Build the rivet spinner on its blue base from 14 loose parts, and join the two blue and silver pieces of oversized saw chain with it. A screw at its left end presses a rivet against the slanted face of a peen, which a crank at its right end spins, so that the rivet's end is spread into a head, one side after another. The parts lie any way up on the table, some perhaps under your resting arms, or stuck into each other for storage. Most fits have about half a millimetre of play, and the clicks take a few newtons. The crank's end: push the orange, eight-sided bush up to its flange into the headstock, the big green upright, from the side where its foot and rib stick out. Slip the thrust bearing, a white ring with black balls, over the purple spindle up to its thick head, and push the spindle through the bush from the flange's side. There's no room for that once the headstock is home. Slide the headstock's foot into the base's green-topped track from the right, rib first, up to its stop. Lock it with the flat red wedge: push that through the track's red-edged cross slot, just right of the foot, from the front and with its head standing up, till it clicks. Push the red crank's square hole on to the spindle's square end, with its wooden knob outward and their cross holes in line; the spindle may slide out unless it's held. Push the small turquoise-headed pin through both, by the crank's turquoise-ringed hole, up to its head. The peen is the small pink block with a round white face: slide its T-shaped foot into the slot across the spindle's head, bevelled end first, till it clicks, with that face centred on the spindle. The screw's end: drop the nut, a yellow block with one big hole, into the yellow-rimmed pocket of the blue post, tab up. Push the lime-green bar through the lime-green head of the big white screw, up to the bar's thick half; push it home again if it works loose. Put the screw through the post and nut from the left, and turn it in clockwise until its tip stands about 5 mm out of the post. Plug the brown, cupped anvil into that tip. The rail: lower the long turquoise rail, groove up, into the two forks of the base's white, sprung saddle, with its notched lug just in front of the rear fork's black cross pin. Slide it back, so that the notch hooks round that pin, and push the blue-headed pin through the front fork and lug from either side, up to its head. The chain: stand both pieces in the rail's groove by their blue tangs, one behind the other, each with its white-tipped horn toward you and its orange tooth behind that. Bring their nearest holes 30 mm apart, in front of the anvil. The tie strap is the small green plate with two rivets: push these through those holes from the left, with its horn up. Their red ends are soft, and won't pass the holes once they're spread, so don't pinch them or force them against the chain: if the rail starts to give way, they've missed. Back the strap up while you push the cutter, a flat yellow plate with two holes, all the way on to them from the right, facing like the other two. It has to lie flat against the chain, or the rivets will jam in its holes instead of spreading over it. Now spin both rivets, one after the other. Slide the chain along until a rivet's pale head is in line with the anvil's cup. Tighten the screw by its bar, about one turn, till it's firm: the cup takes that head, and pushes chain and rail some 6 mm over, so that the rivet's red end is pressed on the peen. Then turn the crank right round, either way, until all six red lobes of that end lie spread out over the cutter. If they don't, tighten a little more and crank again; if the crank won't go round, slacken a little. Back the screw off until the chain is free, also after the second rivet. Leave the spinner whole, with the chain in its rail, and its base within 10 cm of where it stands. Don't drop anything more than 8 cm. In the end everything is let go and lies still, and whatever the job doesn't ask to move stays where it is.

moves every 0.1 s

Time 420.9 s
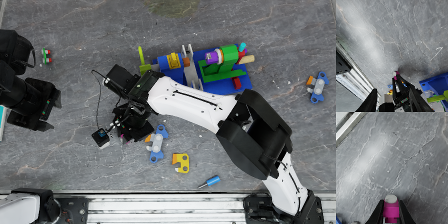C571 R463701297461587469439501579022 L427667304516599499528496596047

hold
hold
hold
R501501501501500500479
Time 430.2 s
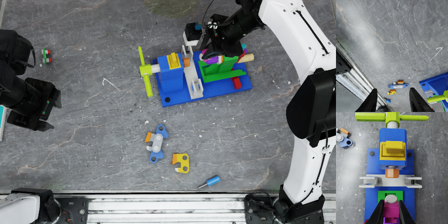C571 R517673347450586493479496598022 L427667304516599499528496596047

R501501502
R501502501
R501502501
hold
hold
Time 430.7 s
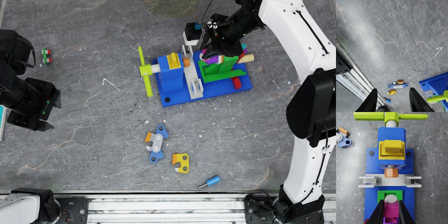C571 R517673347450586493479496598022 L427667304516599499528496596047

hold
hold
R500504501500500500508
R501507501
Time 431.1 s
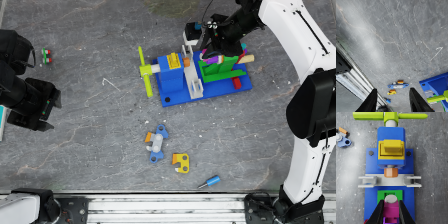C571 R517673347450586493480496598022 L427667304516599499528496596047

R500506501
R500507501
R500507501
R500507501
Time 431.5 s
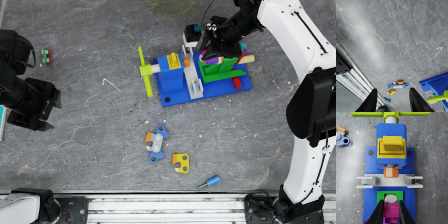C571 R517675347450587493480496598022 L427667304516599499528496596047

R500508501
R500508501
R500507501
R501508501
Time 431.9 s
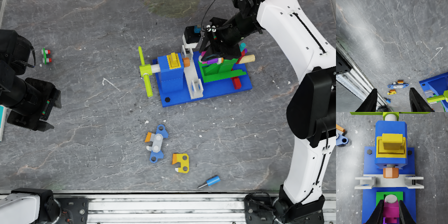C571 R517676348450586494480495598022 L427667304516599499528496596047

R501511501
R501511501
R500511500
R500511500
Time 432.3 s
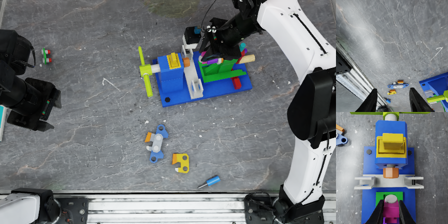C571 R517676347450586494480494598022 L427667304516599499528496596047

R500511500
R500511500
R500511500
R501510500
R501510500
R501510499
R500508500496500500500
R501506501494501501500
R501506501497501502500
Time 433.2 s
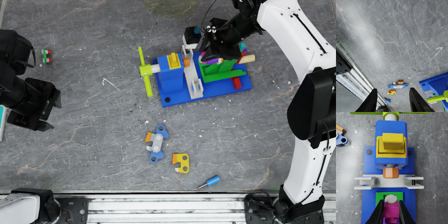C571 R517677348449586494480495598022 L427667304516599499528496596047

R501506501500501504500
R499508501502501502500
R499506500504500499500
R499503501503500495500
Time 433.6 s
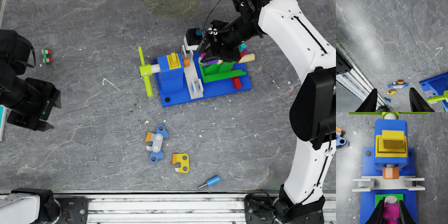C571 R517678347446584495481493598022 L427667304516599499528496596047

R500505502501501493500
R500505502498501493500
R500505503496501493500
R502506503495501497500
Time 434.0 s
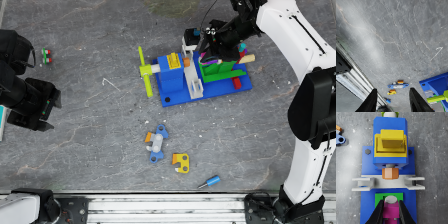C571 R517678348449586495481495598022 L427667304516599499528496596047

R503506503494501501500
R503506501498500500500
R499506500501500500500
R499506500
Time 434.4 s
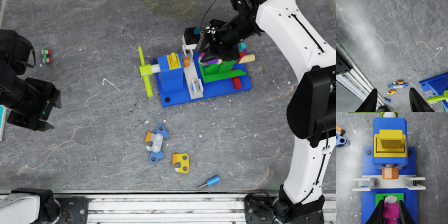C571 R517678348449586494481495598022 L427667304516599499528496596047

R500507500
R501506502
R502507501
R502507501
R502507501
R501507501
R501506500
R501503500 L489506508500508501500
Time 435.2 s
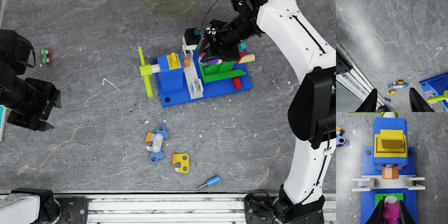C571 R517678348449586495481494598022 L427667304516599499529496596047

R500500500500500500500 L478512516501515502500
L477512517501515502500
R500500500500500500523 L474512522504519503500
R501500500500500500523 L471512525506523503500
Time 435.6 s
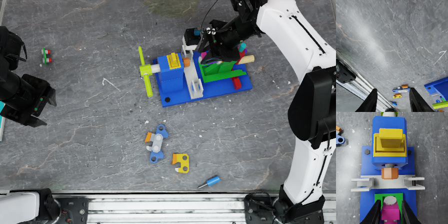C571 R517679348449586495481494598037 L420672307516599495540498592047

R500498501500500500514 L474509523505520504500
R499497501 L472511526505522504500
R499497501 L470511528506525504500
R500497501 L472509524506521504500
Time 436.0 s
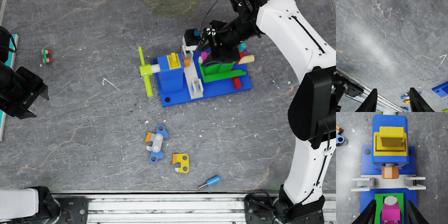C571 R517679348449586495481494598044 L413676314514599494557497582047

R505489501 L469511525506522505500
R509481502 L468512526506524505500
R509481501 L472510524505520504500
R512480499 L469512526505522505500
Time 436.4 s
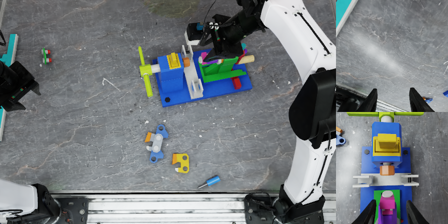C571 R519674349449586497482493598044 L405680320511599495571496570047

R515481496 L468513527505524505500
R512484496 L471510525505520505500
R507490496 L469512525505521505500
R503497495 L467513526505523505500
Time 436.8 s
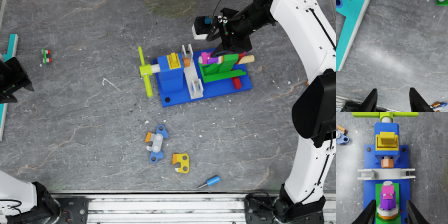C571 R522669349449586497482493598044 L397684326509600495583495555047

R500500495 L471510524504520504500
R500500497 L468513526504521504500
R499499498 L467513526504523505500
L471511523504520504500
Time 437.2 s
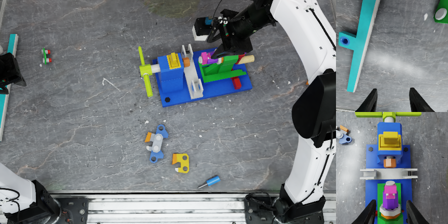C571 R522669348449586496481494598044 L389688333506600496592496539047

L470512523504520505500
L471511522504520504500
L470511523504519504500
L477509517503514504500
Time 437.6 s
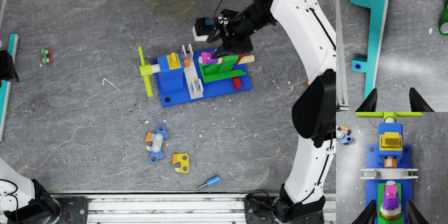C571 R522669348449586495481494598044 L382692338504600498597497522047

L481508514503513504500
L483506513503512503500
L482506515503511503500
L482506514502509503500
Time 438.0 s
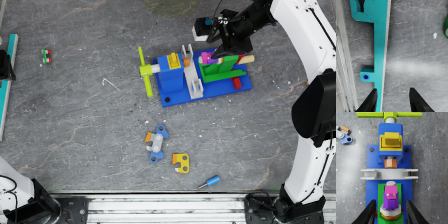C571 R522669348449586495481494598044 L379693341502600499599498512047

L485506512502508503500
L486506511502507502500
L486505510502506502500
L486506510502506502500
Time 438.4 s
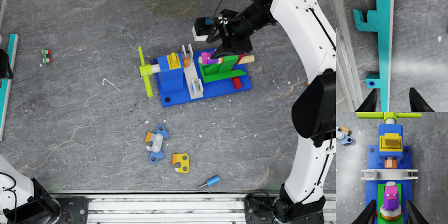C571 R522669348449586495481494598044 L376695343502600500600498506047

L488505509502505502500
L490504508502504502500
L492503507501502502500
L492502506
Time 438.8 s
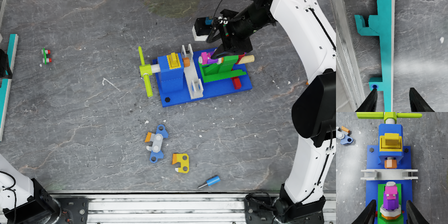C571 R522669348449586495481494598044 L375695344501600500600499502047

L493502505
L494503504
L494503504
L494503503
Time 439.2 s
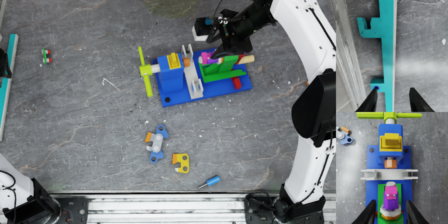C571 R522669348449586495481494598044 L374696344501600500600499502047

L495501503
L497500502
L499499502
hold
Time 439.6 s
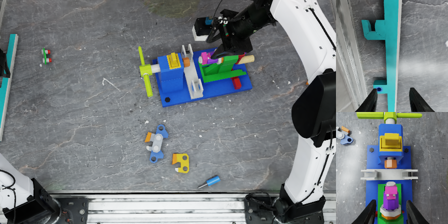C571 R522669348449586495481494598044 L373696345500600501600500502047

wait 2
L501509500
L500515499
L501520498
L502521495
L502519495
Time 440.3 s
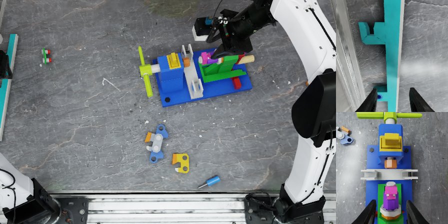C571 R522669348449586495481494598044 L373700345500600501600500502047

L501516496
L501515497
L502515496
L502515495
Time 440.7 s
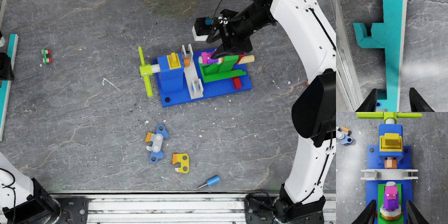C571 R522669348449586495481494598044 L373703346499600502600501502047

L502514494
L502513494
L502510494498500499481
L502508494498500499481
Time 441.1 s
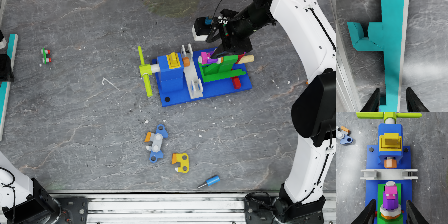C571 R522669348449586495481494598044 L373705346499600502600501502034

L503507494498500499490
L503506494
L503506493
L503506493
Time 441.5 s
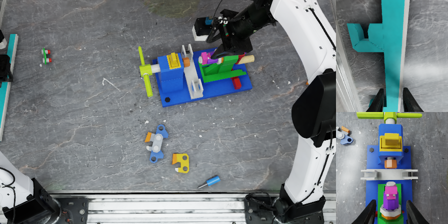C571 R522669348449586495481494598044 L373705346499600502600501502028

L502505494498500499490
L501503496499500500490
L501502498499500500495
L500501498
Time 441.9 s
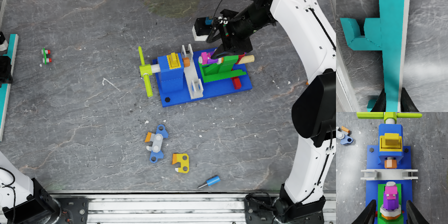C571 R522669348449586495481494598044 L373706345500600501600500502021

L501501498
L501501498
L501501498499500500480
L501501498499500500480
L501501499500500500480
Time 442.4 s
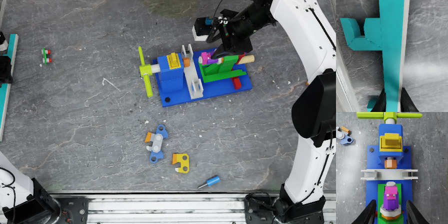C571 R522669348449586495481494598044 L373706345500600501600500502021

hold
L500501498
L501501498
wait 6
L500501499
R491498494498506502500 L500486498
R482495488496512504500 L501471498
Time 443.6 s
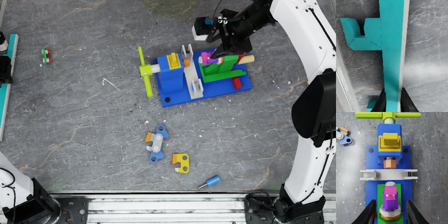C571 R522670348448586495483496598044 L373706345500600501600500502021

R483494486496513505500 L501468498
R478484484498514506500 L502454499
R475476487500515508500 L502444502
R476477487499516508500 L503436504504500501490
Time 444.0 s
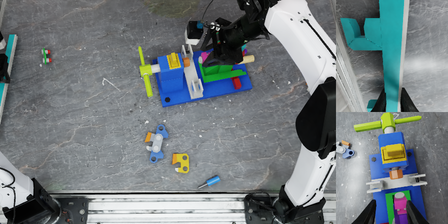C571 R516671343446584497496501600044 L374700343501600496600499502021

R472478485497518509500 L518442502506497496490
R470481483496521510500 L533452498508495489490
R475482487497517509500 L533465496507494488490
R476481488498517509500 L542474497507494485490
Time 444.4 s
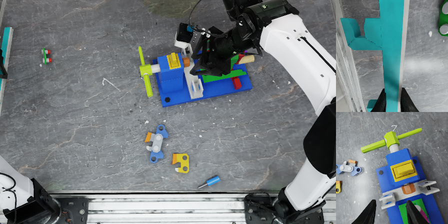C571 R509669337441581501512508599044 L379691341508600499600492506021

R476480491498518509500 L548479499508493484490
R478484489498517508500 L548480500508493484490
R476484488498518508500 L549478504510492483490
R476484490499519508500 L549476508512491483490
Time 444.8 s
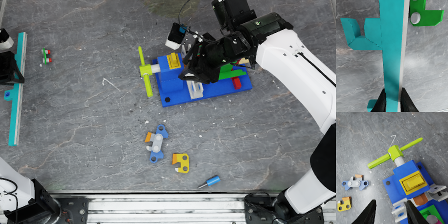C571 R502667332437578505526515595044 L392691337523597500597477512021

R479486492499519507500 L545477507512492484490
R479487493500520508500 L548477507512492483490
R478489494500521508500 L549477508513491482490
R481490495500520507500 L546477509513492483490
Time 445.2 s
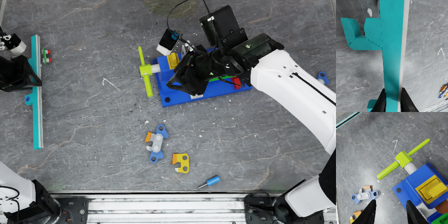C571 R495668326435575510539522589044 L405691335537593505591463518021

R479490495500520508500 L548477509513492481490
R478491496501521509500 L549476511513491481490
R480492496501520508500 L546477510512492482490
R478492496501521509500 L548475511513492481490
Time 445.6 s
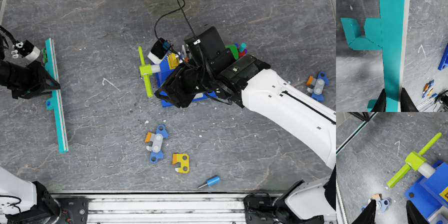C571 R488671321435574516552528581044 L418691332549586511583450522021

R478492498501522510500 L549475512513491480490
R481492498502521510500 L545475511513492480490
R478493497501522510500 L547474512513492480490
R476493497501524511500 L548473513514491479490
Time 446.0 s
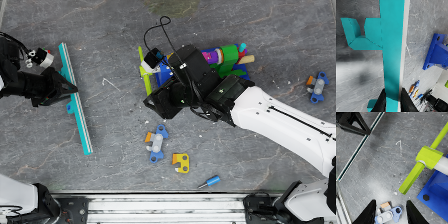C571 R481675316436573522563534570044 L431692330560578518573438528021

R480490499502521511500 L540472514513493482490
R479494498501523511500 L540470515513493481490
R478496499501525512500 L538470517514493481490
R481495500502521510500 L531472514513495484490
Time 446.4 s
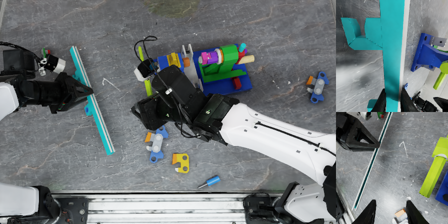C571 R474676311436570530571540558044 L441692328567569526562428531021

R482499500501520510500 L530470514512497485490
R486501504500521509500 L525468517513497486490
R486503502500520508500 L525469515513498487490
R487502500501517507500 L524470512512499488490
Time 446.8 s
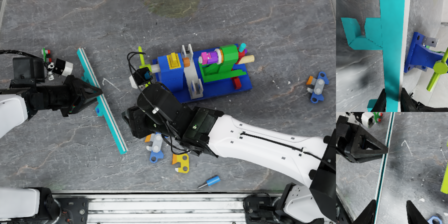C571 R469679308437569537576545546044 L447692328571563530555423532021

R493498504502513506500 L521470513512499489490
R498494508503510506500 L519470513512499490490
R500492510504508505500 L518470512512500490490
R500493509505507504500 L518470511512501490490
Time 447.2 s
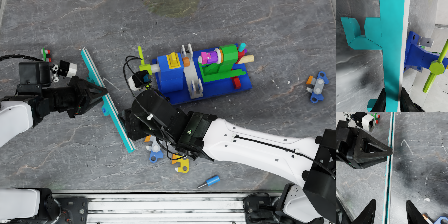C571 R467680308438568539578547541044 L451692328573559534550420533021

R501494508505506503500 L518470511512501491490
R501494507504505503500 L518470510512501491490
R500495505504503502500 L516470510512502492490
R499495503503502502500 L512470511512502493490
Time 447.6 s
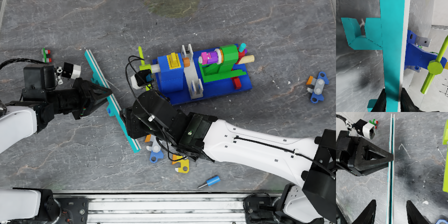C571 R468679310439566544579547539044 L453692328575556535546418533021

R499495501 L509470512511502494490
R499497500 L508472510511502494490
R500498499 L508473509510503495490
R500498499 L508473508510503495490
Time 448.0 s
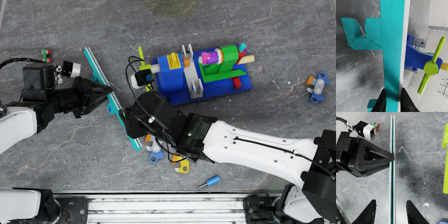C571 R467679310439565546579547539044 L454690329575554537545416531021

R500498499 L508476508509503496490
L506482507507502497490
L503489506504501498490
L501493504
